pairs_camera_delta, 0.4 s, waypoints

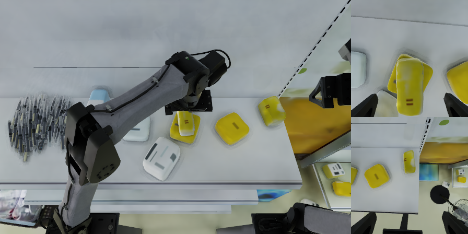R 382 -50 507, -3 7 100, 100 -1 3, 92. L 36 -31 675, -1 23 97, 100 -8 3, 92. Camera 715, 0 -49 -87

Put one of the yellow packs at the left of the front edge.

L: position x=-3 y=+6 z=+0 rotation rx=-1.4 ry=-1.4 rz=+0.6
